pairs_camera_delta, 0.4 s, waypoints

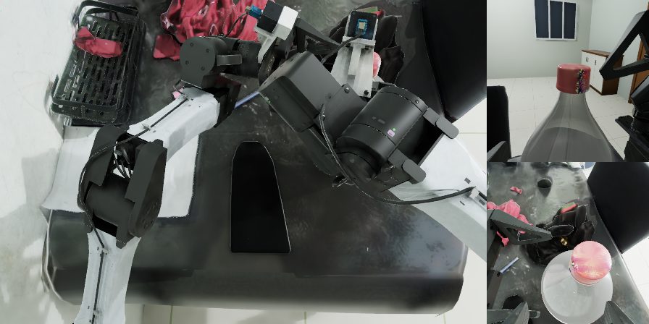R 144 -103 627, 24 -48 84, 97 19 -17, 61. L 124 -138 699, 93 21 -29, -32 86 -40, 94. Camera 870, -7 -42 -91

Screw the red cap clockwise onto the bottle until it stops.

R: position x=+20 y=+1 z=-20 rotation rx=+1.7 ry=+2.2 rz=+2.1 grip=+1 | L: position x=+0 y=-1 z=-9 rotation rx=+1.1 ry=+0.6 rz=-0.8 grip=+1
